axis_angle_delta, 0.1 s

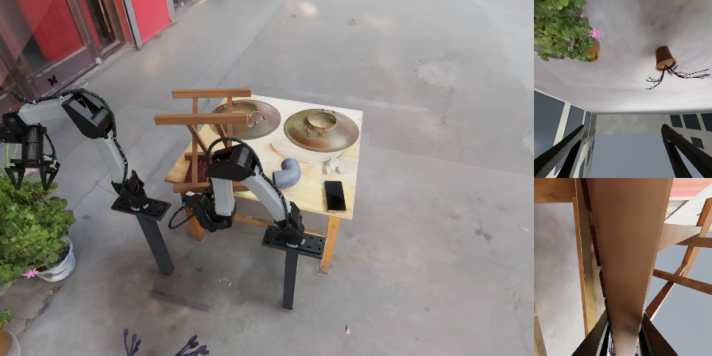R 132 40 527, 97 25 -8, 7 4 100, 31. L -157 548 671, -67 -16 -73, 23 -97 0, 92. Camera -657 -395 1408, 70 20 -69, 27 -96 -1

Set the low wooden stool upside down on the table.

right position: 0.1 -0.2 -1.3; rotation: 0.98 0.09 -0.17 2.6; gripper: 0.0
left gripper: 9.3
